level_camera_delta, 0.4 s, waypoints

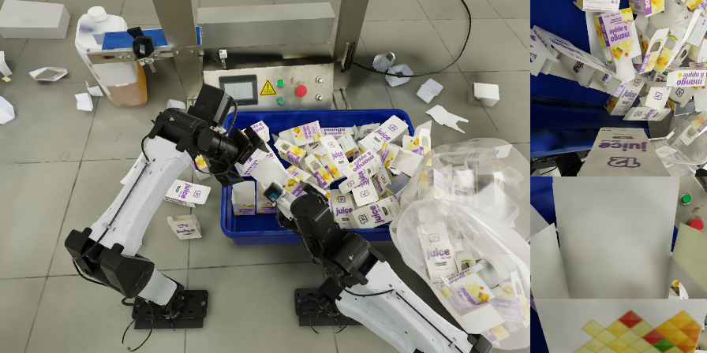R 85 644 315, -21 50 84, 64 -58 51, 67. L -19 591 370, 58 80 17, 63 -57 52, 93. Camera 875, 2 87 49, 100 -2 0

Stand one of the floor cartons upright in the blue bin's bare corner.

R500499500500500500498 L520511493504500499501
